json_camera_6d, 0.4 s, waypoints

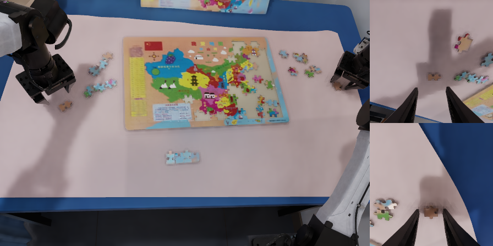R 469 -121 875, -9 36 93, 86 49 -11, 46. L -311 -69 705, -11 42 90, 75 -56 36, 53. Camera 700, 12 -41 -90
{"right": {"position": [0.469, -0.121, 0.875], "rotation": [0.497, -0.793, 0.353, 0.863, 0.493, -0.110], "gripper": 0.046}, "left": {"position": [-0.311, -0.069, 0.705], "rotation": [-0.653, -0.715, 0.249, 0.749, -0.560, 0.355], "gripper": 0.053}}

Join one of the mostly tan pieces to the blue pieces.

{"right": {"position": [0.469, -0.120, 0.879], "rotation": [0.498, -0.796, 0.344, 0.864, 0.491, -0.114], "gripper": 0.045}, "left": {"position": [-0.311, -0.069, 0.704], "rotation": [-0.652, -0.716, 0.251, 0.750, -0.558, 0.356], "gripper": 0.053}}
